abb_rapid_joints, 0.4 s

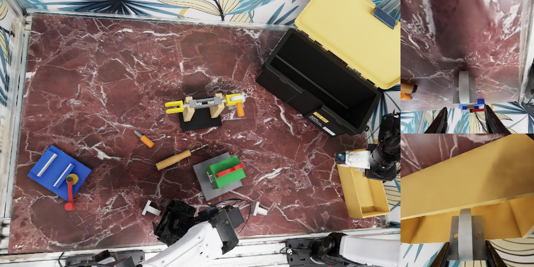R joints -22 92 60 -54 29 -98, 230 -487 81, -15 -47 -87, 96 -27 -2, 40. L joints -69 92 55 -74 -23 43, 126 165 71, 23 46 -86, -89 46 1, 44. Camera 153 197 857, 23 -18 -96, -4 -98 17
T_ROB_R: MoveAbsJ [-22.2,92.2,60.0,-54.2,28.8,-98.0], vmax, fine, tool0;
T_ROB_R: g_MoveTo 40.1;
T_ROB_L: MoveAbsJ [-68.7,92.4,54.7,-74.4,-23.3,42.6], vmax, fine, tool0;
T_ROB_L: g_MoveTo 43.7;

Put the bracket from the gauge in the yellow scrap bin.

T_ROB_R: MoveAbsJ [-22.5,94.2,55.0,-46.3,28.6,-98.8], vmax, fine, tool0;
T_ROB_R: g_MoveTo 0.0;
T_ROB_L: MoveAbsJ [-65.2,92.1,48.0,-65.3,-25.4,46.8], vmax, fine, tool0;
T_ROB_L: g_MoveTo 43.9;
